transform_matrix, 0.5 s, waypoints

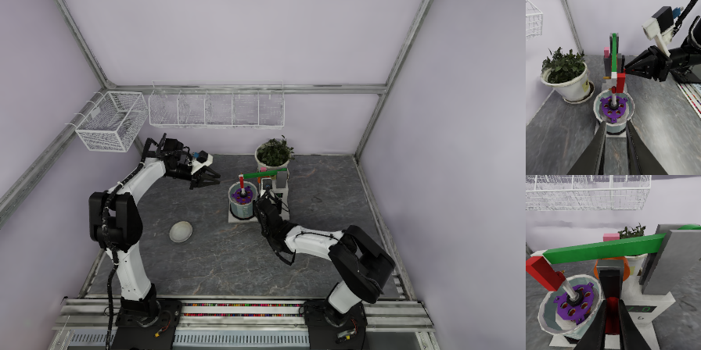R 371 -74 187, 97 9 -23, 8 -100 -3, 17. L 407 109 223, 5 -92 -39, -100 -5 -1, 24. Camera -132 -64 886, 64 0 -77, 0 -100 0
right matrix: 0.232 0.082 0.969 0.371 -0.005 -0.996 0.086 -0.074 0.973 -0.025 -0.230 0.187; gripper: 0.017
left matrix: 0.012 -0.999 0.045 0.407 -0.394 -0.046 -0.918 0.109 0.919 -0.007 -0.394 0.223; gripper: 0.024

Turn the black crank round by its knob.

right matrix: 0.243 0.072 0.967 0.373 -0.001 -0.997 0.074 -0.064 0.970 -0.019 -0.243 0.182; gripper: 0.014
